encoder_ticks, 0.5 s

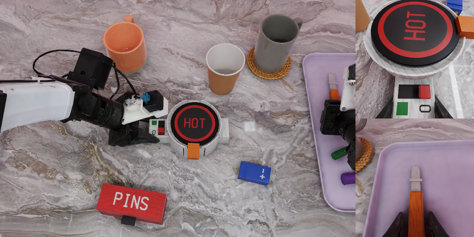R joints -3 101 26 36 0 -1, 379 -332 19, 78 -7 -63, -7 -100 2, 35. L joints -18 113 58 -16 45 63, 317 74 24, 0 -74 -67, -100 0 1, 44. Camera -5 1 723, 45 2 -89, 1 -100 -2
2017,3195,2348,2458,2051,2039,35,1840,3334,2708,1866,2563,2764,44

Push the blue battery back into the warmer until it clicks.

2015,3067,2344,2328,2029,2019,36,1840,3334,2708,1866,2563,2764,0
